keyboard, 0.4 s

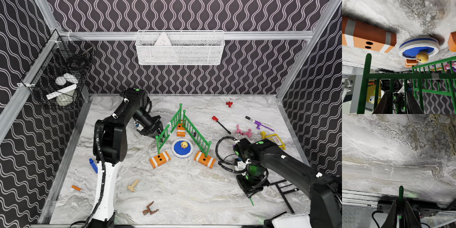R 299 816 263, 6 97 -25, 98 0 21, 11. L -45 776 495, 61 71 -35, 50 -1 86, 24. Camera 891, -1 78 63, 100 1 0

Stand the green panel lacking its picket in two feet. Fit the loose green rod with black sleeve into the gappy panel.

R> x11 L> f12 x11
